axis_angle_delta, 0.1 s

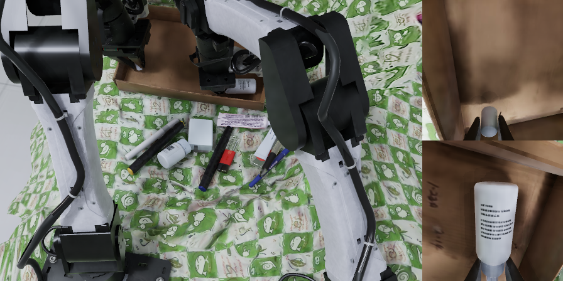R 391 83 42, 17 -5 -98, -96 -25 -15, 22. L 401 254 56, 6 -20 -98, 1 -98 20, 16. Camera -118 -2 713, 49 10 -87, 20 -98 0

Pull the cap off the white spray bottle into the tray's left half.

right position: 0.3 0.4 -0.3; rotation: -0.45 -0.85 -0.27 1.8; gripper: 1.6
left position: -0.5 -0.2 -1.5; rotation: 0.64 0.65 0.41 2.2; gripper: 0.9
